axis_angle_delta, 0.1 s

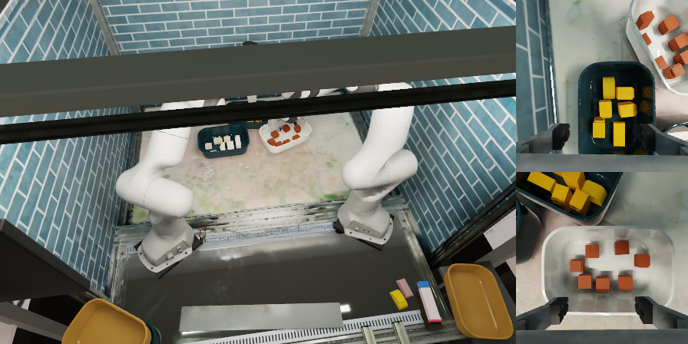R 450 -158 125, -1 1 -100, 37 -93 -1, 76. L 658 -15 147, 2 -1 -100, -100 10 -2, 78. Camera -571 113 1191, 59 -8 -81, -13 -99 0

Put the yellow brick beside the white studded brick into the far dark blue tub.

right gripper: 7.8
left position: -0.9 0.4 2.2; rotation: 0.67 0.74 0.01 1.2
